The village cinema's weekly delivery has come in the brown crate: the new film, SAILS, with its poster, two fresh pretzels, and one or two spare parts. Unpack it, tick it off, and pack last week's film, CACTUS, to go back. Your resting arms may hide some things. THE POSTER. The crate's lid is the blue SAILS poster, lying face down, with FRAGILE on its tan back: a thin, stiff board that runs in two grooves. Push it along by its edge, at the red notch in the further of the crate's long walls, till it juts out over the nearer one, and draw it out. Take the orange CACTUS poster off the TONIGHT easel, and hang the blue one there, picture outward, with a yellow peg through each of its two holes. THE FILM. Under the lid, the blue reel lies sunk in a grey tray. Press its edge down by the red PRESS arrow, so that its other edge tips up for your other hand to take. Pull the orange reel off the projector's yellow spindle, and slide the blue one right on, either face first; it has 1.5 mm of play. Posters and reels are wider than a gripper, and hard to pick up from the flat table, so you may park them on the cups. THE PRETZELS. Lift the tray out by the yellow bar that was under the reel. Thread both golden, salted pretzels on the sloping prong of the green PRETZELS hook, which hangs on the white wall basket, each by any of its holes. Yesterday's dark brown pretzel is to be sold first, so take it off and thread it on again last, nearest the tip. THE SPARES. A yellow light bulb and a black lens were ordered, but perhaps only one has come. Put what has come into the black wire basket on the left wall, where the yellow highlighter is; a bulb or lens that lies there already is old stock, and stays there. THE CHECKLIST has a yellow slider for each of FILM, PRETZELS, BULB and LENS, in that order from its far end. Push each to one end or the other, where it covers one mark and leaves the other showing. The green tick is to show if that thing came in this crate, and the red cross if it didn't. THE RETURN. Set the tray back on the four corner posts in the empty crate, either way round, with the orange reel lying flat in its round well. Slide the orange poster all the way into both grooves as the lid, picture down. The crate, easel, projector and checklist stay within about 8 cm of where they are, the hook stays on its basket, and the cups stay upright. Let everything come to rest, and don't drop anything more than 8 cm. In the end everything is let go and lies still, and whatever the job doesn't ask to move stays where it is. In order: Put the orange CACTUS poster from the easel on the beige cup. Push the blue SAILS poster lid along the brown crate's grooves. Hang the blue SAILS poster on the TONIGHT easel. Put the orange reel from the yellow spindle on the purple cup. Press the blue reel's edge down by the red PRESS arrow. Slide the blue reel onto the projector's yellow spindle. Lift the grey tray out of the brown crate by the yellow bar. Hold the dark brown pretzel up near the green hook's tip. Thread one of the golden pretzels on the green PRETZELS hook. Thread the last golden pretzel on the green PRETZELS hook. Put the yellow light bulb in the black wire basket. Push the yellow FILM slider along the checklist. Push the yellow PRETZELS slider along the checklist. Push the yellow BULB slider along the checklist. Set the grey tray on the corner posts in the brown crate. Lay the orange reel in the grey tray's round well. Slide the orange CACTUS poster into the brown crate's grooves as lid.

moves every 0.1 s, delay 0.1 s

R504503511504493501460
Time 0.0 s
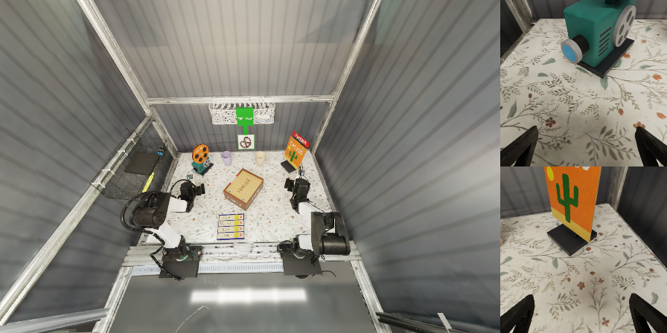C551 R569695380520544588597502477094 L401712385484548586599506515094

R508507522509486503460
R511508531513479504460
R506501536518474504479
R500487540524470503489
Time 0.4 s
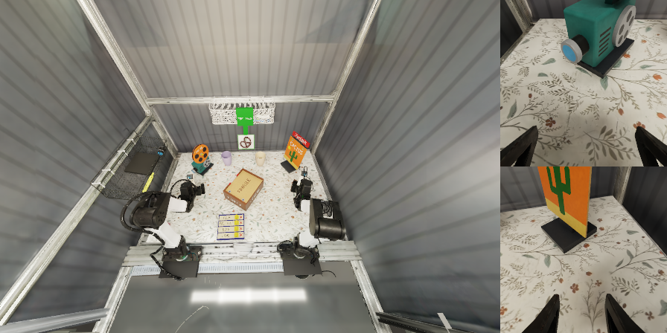C551 R575706385509546589599508486035 L401712385484548586599506515094

R498476545528468502500
R501473546529470501500
R502477542527471501500
R497479528521477499500
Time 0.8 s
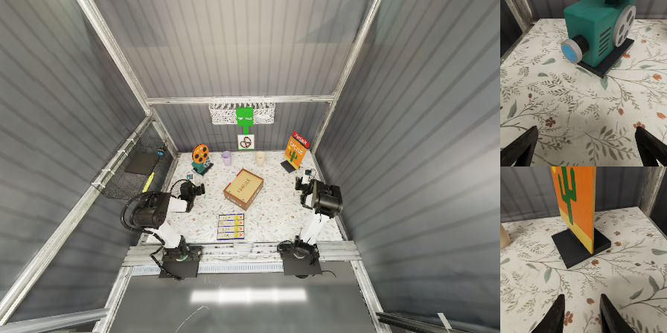C551 R580708398485528595598515511035 L401712385484548586599506515094

R496483522519479499500
R496485519517480499500
R500491521515481500500
R501494512511486500500
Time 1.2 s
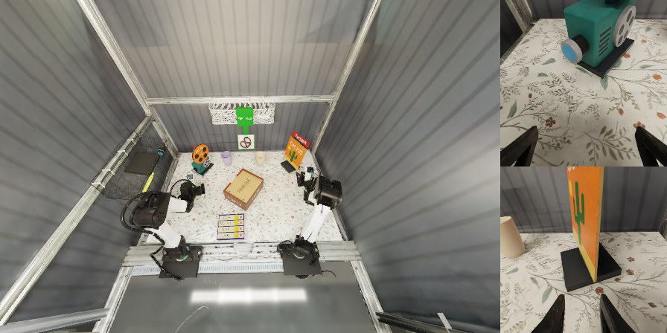C551 R581707406469515594595513529035 L401712385484548586599506515094

R499494509509488501500
R498494508508489501500
R500496510507490501500
R502499508506491502500
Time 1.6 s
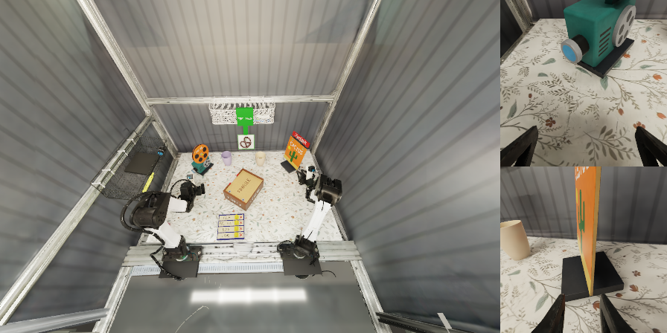C551 R582707409460508591591511539035 L401712385484548586599506515094

R502500506505492502500
R502500506505492502500
R502500506504492502500
R501500505504493501500
